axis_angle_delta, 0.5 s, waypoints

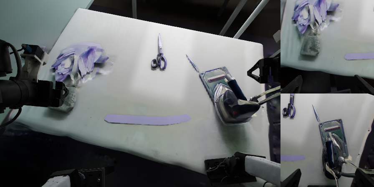R 275 -353 296, 44 2 -90, -1 -100 -3, 95. L 276 305 281, 43 -7 -90, -19 -98 -1, 88. Camera 68 54 701, 39 -3 -92, -9 -100 0

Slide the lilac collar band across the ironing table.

left position: -1.4 -9.2 -3.8; rotation: 0.27 0.16 -0.95 16.0; gripper: 7.2
